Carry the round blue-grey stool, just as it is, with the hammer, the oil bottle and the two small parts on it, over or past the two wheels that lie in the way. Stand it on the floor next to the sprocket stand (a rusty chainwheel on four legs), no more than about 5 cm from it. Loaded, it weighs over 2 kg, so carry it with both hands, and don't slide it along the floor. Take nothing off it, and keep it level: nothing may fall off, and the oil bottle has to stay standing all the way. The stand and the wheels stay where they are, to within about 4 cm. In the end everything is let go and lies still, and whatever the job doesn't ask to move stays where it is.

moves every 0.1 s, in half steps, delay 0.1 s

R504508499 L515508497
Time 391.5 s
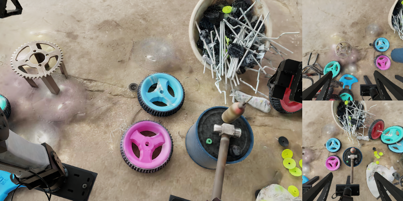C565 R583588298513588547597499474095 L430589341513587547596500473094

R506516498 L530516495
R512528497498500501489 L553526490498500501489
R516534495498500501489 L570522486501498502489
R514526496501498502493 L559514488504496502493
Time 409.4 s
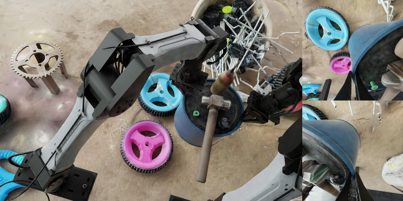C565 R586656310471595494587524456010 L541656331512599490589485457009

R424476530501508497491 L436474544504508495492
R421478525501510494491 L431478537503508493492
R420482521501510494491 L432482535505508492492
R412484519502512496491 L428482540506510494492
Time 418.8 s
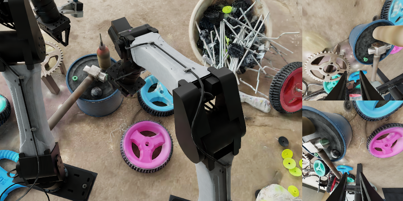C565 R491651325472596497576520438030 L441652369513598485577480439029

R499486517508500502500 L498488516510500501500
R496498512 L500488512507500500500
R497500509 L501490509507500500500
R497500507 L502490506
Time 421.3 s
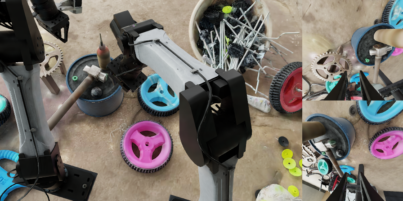C565 R491650327472596500576522438030 L441650371513599490577483438029

done
